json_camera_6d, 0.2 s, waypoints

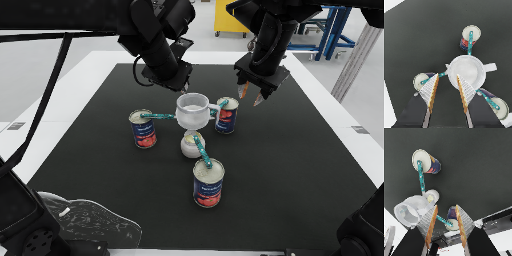R 142 -74 491, -5 59 80, 76 55 -35, 34. L -40 -106 525, 20 27 94, 87 40 -30, 35. Camera 491, 0 -76 -65
{"right": {"position": [0.142, -0.074, 0.491], "rotation": [0.648, -0.590, 0.482, 0.760, 0.546, -0.353], "gripper": 0.034}, "left": {"position": [-0.040, -0.106, 0.525], "rotation": [0.455, -0.877, 0.151, 0.867, 0.398, -0.300], "gripper": 0.035}}

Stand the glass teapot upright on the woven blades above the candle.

{"right": {"position": [0.142, -0.074, 0.491], "rotation": [0.647, -0.591, 0.482, 0.760, 0.546, -0.352], "gripper": 0.034}, "left": {"position": [-0.035, -0.120, 0.511], "rotation": [0.430, -0.895, 0.118, 0.871, 0.377, -0.314], "gripper": 0.036}}
